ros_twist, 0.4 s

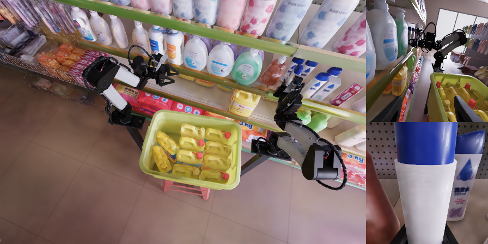R 298 -415 370, 99 -16 2, -16 -99 -1, 37. L 192 162 385, -9 -99 9, -98 10 19, 68. Camera -407 -17 1077, 45 10 -89, 22 -98 0

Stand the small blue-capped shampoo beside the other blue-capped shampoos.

right_twist: {linear: {x: -0.004, y: 0.000, z: 0.051}, angular: {x: 0.03, y: -0.19, z: 0.00}}
right_gripper: {position: 0.058}
left_twist: {linear: {x: 0.000, y: 0.000, z: 0.000}, angular: {x: 0.00, y: 0.00, z: 0.00}}
left_gripper: {position: 0.068}
